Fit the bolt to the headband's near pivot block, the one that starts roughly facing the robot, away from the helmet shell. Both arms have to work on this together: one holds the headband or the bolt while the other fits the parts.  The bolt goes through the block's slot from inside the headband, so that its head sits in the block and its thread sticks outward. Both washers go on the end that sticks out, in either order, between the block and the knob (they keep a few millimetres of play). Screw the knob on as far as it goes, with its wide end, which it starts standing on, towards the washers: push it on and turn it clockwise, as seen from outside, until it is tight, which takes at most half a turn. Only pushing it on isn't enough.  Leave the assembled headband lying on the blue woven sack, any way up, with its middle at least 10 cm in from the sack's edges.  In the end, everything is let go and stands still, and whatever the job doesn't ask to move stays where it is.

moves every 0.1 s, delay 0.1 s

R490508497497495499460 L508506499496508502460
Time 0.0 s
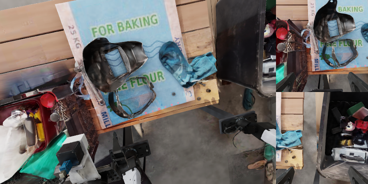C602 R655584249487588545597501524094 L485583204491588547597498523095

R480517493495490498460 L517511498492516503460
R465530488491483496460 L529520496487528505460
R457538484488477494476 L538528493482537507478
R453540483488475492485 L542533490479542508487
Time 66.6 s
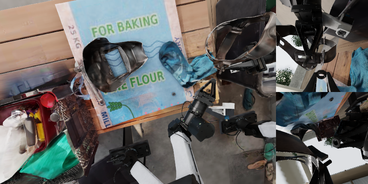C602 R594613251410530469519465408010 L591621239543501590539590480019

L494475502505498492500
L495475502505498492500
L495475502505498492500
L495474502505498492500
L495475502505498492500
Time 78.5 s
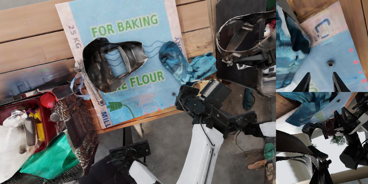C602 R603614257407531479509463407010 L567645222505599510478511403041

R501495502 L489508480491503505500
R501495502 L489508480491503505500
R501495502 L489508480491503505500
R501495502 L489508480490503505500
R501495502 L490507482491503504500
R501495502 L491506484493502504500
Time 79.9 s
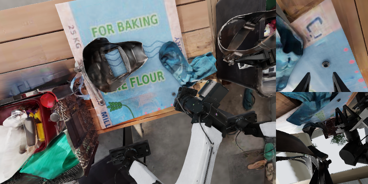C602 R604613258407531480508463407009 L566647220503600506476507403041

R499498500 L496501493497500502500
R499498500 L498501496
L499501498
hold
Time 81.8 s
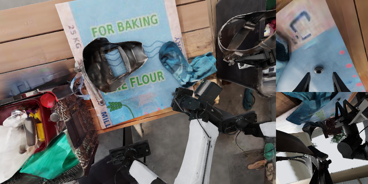C602 R604613258407530480508464407009 L565652217500600501476501403041

L506509502
L506509502
L506508502
L506509501
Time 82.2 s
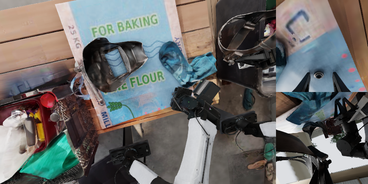C602 R604613258407530480508464407009 L565654217500600501476501403041

L500500500500500500500
L500500500
L500499500
hold
L502499500500500500495
L502498500500500500495
L502498500500500500494
L502498500501500500494
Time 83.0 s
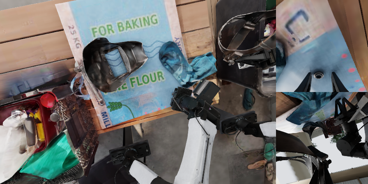C602 R604613258407530480508464407009 L565654217500600501476501403036

L502498500501500499494
L502498501501500499494
L502499501501500499494
L503498501501500499494
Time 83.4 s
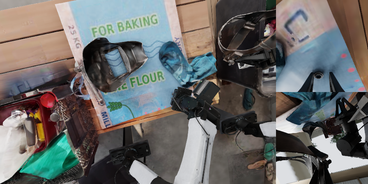C602 R604613258407530480508464407009 L564654217500600501476501403027

L503498500501500499494
L503498501501500499494
L503499501501500499494
L503499501501500499494
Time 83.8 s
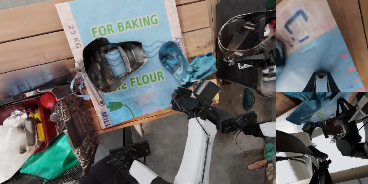C602 R604613258407530480508464407009 L565654217500600501476501403019

L503498501501500500494
L502498501501500500494
L502498501501500500495
L502498501501500500495
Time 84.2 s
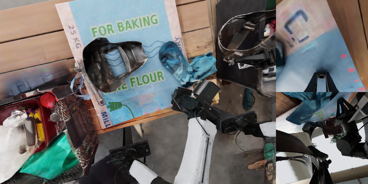C602 R604613258407530480508464407009 L565654217500600501476501403017

L502498501501500500507
L502498501
L502499501
L502499501
L501498502
L501498502
L501498502
L501499501
L501498501
L501499502
L501499502
L501485502
L501471501
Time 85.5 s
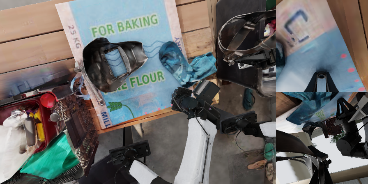C602 R604613258407530480508464407009 L564654217500600501476501403017

L504454503503500499500
L507441505505500497500
L517446509521501489500
L525455513536501482500
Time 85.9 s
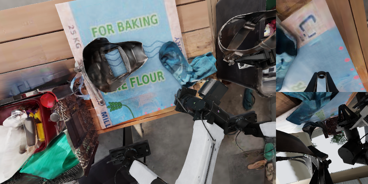C602 R604613258407530480508464407009 L566645219501600502475503403017

L534470518547500475500
L544476533554498469500
L553475548557495462500
L558468554559493456500
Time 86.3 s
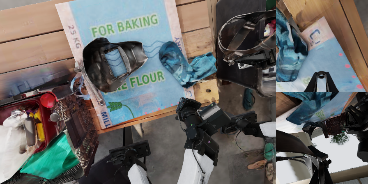C602 R604613258407530480508464407009 L571643215517592534474537411017

L562456556560491449500
L563447554562490443500
R496500497500499500491 L558438552561490440500
R491500494500497500491 L550434548560489437500
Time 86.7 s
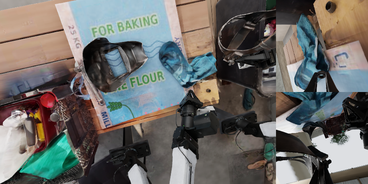C602 R604613258407530480508464407009 L582645225538567564490572431017

R483500488500494500491 L533416544556488440500
R475501481500491500491 L518397541553488442500
R475501480500491500491 L505389535548488447500
R478501482500492500491 L495388529541489453500
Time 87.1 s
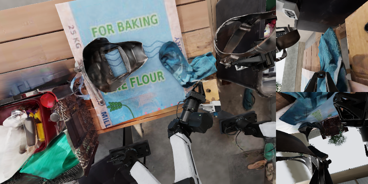C602 R599613255408530475514464408009 L592640235548532581515589456017

R487501489500495500491 L489403519532491463500
R492502493499497500491 L487422513523493472500
R496502496 L490444508515495480500
R497502497 L493460505510496486500
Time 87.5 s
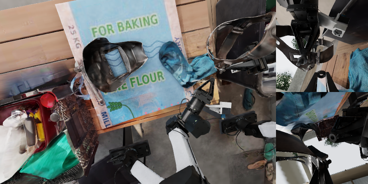C602 R595612251410530470519465408009 L592622240548498588540590481017

R497502498 L494469504508496488500
R498502498 L494472504507496490500
R498502498 L494473504507497490500
R498502498 L494474503506497490500
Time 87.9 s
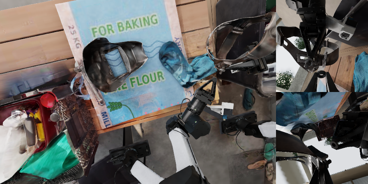C602 R595612251410530470519465408009 L591619241547494588542589483017

R498502498 L494475503506497490500
R498502498 L494475503506497491500
R498502498 L494475503506497491500
R498502498 L494476503506497491500
R499502499 L494476503506497491500
R499502499 L494476503506497491500
R500502500 L494476503506497491500
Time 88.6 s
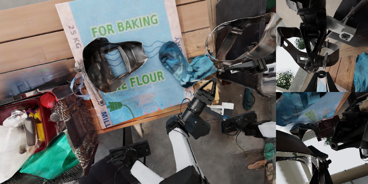C602 R594612251410530469520465409009 L591619241547494588543589484017

R500502500 L494476503506497491500
R500502500 L495478503505497491500
R500502500 L496482502504498493500
R500502500 L497488501503499495500
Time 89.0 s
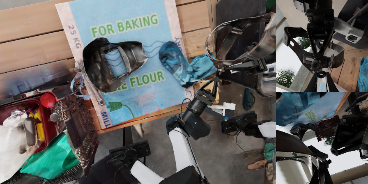C602 R594612251410530469520465409009 L590616241545489589547587487017

R500502500 L498492500502499497500
R500502499 L499494500
R500502500 L499495500
R500502500 L500495500
